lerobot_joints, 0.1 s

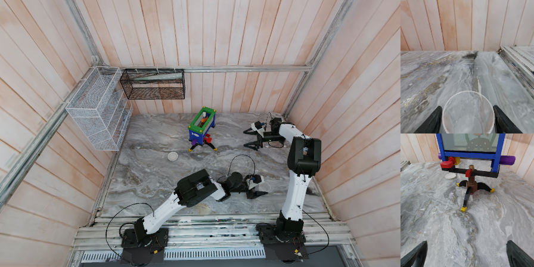R joints -8 129 99 -57 -72 -85, 452 -207 123, 15 94 -30, 99 -17 -3, 92. L joints -63 143 76 60 26 3, 204 -270 37, 1 -99 -12, -100 -1 0, 60. Camera -117 59 880, 63 -1 -78, -2 -100 0
{"right_j1.pos": -8.0, "right_j2.pos": 128.5, "right_j3.pos": 98.6, "right_j4.pos": -56.8, "right_j5.pos": -72.2, "right_j6.pos": -85.0, "right_grip.pos": 99, "left_j1.pos": -63.4, "left_j2.pos": 143.2, "left_j3.pos": 76.0, "left_j4.pos": 60.0, "left_j5.pos": 25.6, "left_j6.pos": 3.5, "left_grip.pos": 65}

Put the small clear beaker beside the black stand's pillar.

{"right_j1.pos": -8.0, "right_j2.pos": 128.5, "right_j3.pos": 98.6, "right_j4.pos": -56.8, "right_j5.pos": -72.2, "right_j6.pos": -85.0, "right_grip.pos": 100, "left_j1.pos": -63.3, "left_j2.pos": 143.4, "left_j3.pos": 75.8, "left_j4.pos": 60.4, "left_j5.pos": 25.7, "left_j6.pos": 3.5, "left_grip.pos": 59}
